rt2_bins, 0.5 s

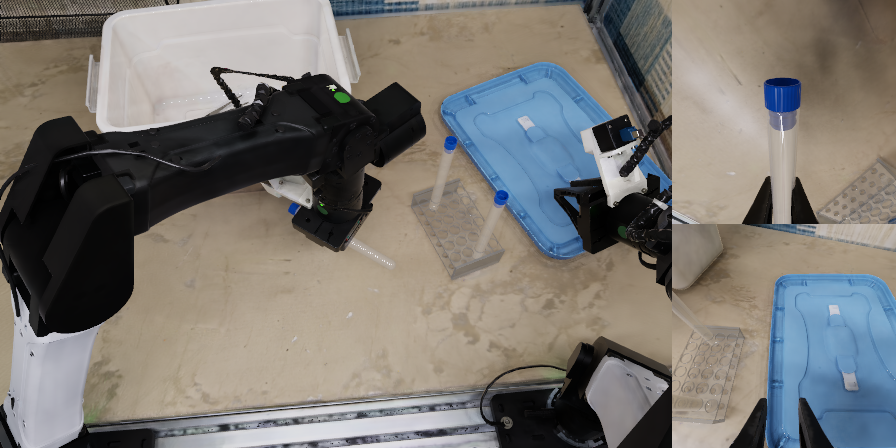R 252 -338 117, 78 28 -56, 34 -94 0, 24. L 242 -37 81, 10 -1 -99, 79 -61 9, 13. Camera -119 -1 714, 51 -5 -86, -9 -100 0

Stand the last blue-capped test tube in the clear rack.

0 128 128 128 128 128 128 189 128 109 142 134 74 80 255
